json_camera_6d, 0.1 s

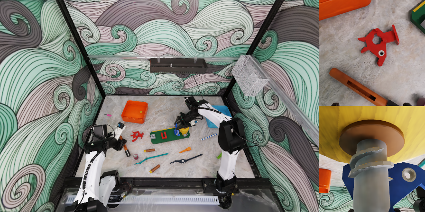R 118 138 890, -64 59 50, 20 75 -62, 37. L -234 206 806, 28 7 96, 88 38 -28, 61. Camera 887, 1 -65 -76
{"right": {"position": [0.118, 0.138, 0.890], "rotation": [0.742, 0.297, 0.601, 0.204, 0.754, -0.625], "gripper": 0.037}, "left": {"position": [-0.234, 0.206, 0.806], "rotation": [0.382, -0.923, -0.040, 0.881, 0.377, -0.285], "gripper": 0.061}}

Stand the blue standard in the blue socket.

{"right": {"position": [0.124, 0.149, 0.909], "rotation": [0.771, 0.302, 0.560, 0.179, 0.742, -0.646], "gripper": 0.032}, "left": {"position": [-0.234, 0.206, 0.806], "rotation": [0.381, -0.924, -0.039, 0.882, 0.376, -0.284], "gripper": 0.061}}
